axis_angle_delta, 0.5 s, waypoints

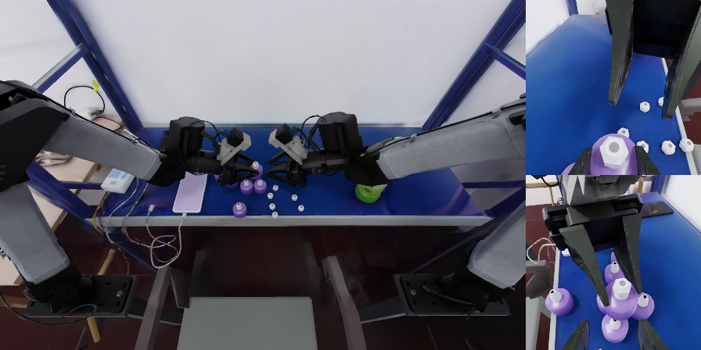R 272 -16 110, 20 88 -42, 98 -22 0, 39. L 287 30 90, 12 -93 -34, -99 -13 1, 32. Camera -83 4 550, 60 0 -80, 0 -100 -1

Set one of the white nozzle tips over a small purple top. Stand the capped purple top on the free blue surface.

right position: -6.1 -8.9 -5.4; rotation: 0.04 -0.01 -1.00 25.0
left position: 6.5 -9.4 -1.0; rotation: -0.46 -0.49 0.74 0.9; gripper: 2.7
